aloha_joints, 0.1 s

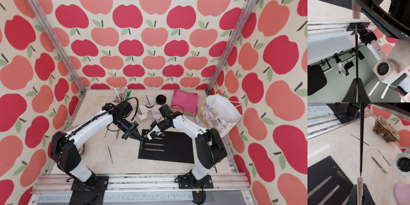R joints 28 95 65 -42 -57 -106, 233 -19 144, -25 82 -52, 68 53 51, 7. L joints -34 95 83 -74 63 -59, 168 7 227, -48 -74 -47, 55 -67 51, 2. Camera -114 -48 890, 63 -2 -78, -1 -100 1
[-0.599, 1.665, 1.449, -1.295, 1.097, -1.035, 0.02, 0.489, 1.660, 1.135, -0.727, -0.997, -1.841, 0.08]

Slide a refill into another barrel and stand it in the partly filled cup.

[-0.600, 1.665, 1.451, -1.295, 1.093, -1.030, 0.00, 0.492, 1.651, 1.134, -0.729, -0.991, -1.831, 0.00]
